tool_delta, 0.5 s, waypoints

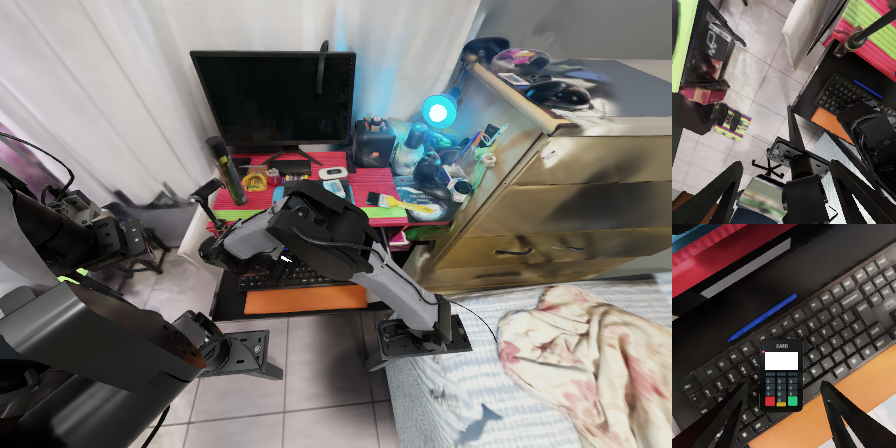R -148 609 306, 23 88 42, 88 0 -47, 79. L -365 364 173, -10 99 14, 82 0 57, 92. Camera 570, 3 79 61, 100 -4 0

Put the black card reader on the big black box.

R493497526502499501501 L501500500499500501500
